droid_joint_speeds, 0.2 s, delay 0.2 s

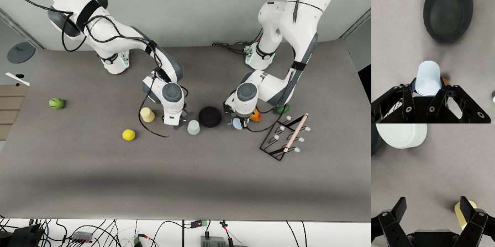R joints 30 37 16 -88 -7 113 10, 456 -61 135, -18 -9 -98, 63 -78 -5, 88. L joints -15 17 -12 -124 20 130 46, 478 328 104, -6 26 -96, -100 -6 4, 68. Camera 797 35 936, -34 -4 -94, 0 100 -4

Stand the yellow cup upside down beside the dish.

[-0.03, -0.10, 0.00, -0.14, 0.03, 0.06, -0.03, 0.00, -0.12, 0.26, 0.02, 0.03, 0.15, 0.18, -0.24, 0.68]
